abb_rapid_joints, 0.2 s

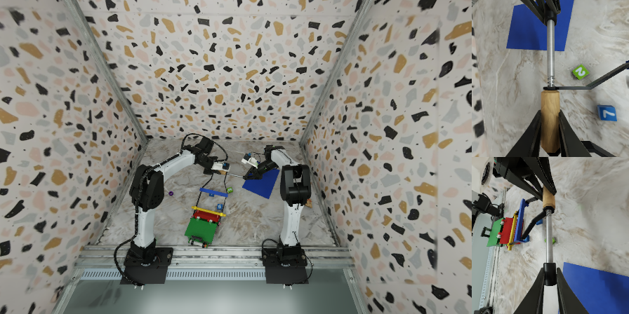R joints 5 122 94 -70 -52 -63, 368 -138 104, -15 77 -62, 86 -21 -46, 18. L joints -29 120 99 -45 25 75, 402 9 108, 13 -54 -83, -93 23 -30, 24. Camera -133 -52 872, 64 -3 -76, 0 -100 4
T_ROB_R: MoveAbsJ [5.3,121.6,94.1,-69.8,-51.7,-63.0], vmax, fine, tool0;
T_ROB_R: g_MoveTo 17.5;
T_ROB_L: MoveAbsJ [-28.9,119.8,98.8,-45.2,24.8,75.2], vmax, fine, tool0;
T_ROB_L: g_MoveTo 23.8;

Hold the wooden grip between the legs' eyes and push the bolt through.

T_ROB_R: MoveAbsJ [6.2,122.0,94.9,-69.7,-52.8,-63.0], vmax, fine, tool0;
T_ROB_R: g_MoveTo 0.0;
T_ROB_L: MoveAbsJ [-29.1,119.9,98.6,-44.6,24.6,75.0], vmax, fine, tool0;
T_ROB_L: g_MoveTo 0.0;
